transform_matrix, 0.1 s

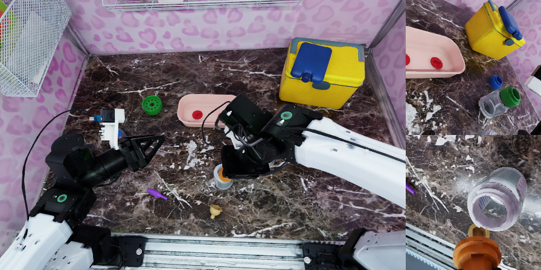R 179 -22 143, -4 39 -92, 14 -91 -40, 19. L 246 161 193, 64 -72 -26, -40 -60 69, 59. Camera -4 -8 699, 46 9 -88, 4 -100 -8
right matrix: 0.989 0.144 -0.044 0.179 0.150 -0.907 0.393 -0.022 0.016 -0.396 -0.918 0.143; gripper: 0.019
left matrix: 0.655 -0.402 0.640 0.246 0.335 -0.604 -0.723 0.161 0.677 0.688 -0.261 0.193; gripper: 0.059

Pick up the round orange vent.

right matrix: 1.000 0.020 -0.017 0.210 0.026 -0.796 0.605 0.020 -0.001 -0.605 -0.796 0.159; gripper: 0.014
left matrix: 0.521 -0.671 0.528 0.251 0.212 -0.497 -0.841 0.146 0.827 0.550 -0.117 0.216; gripper: 0.058
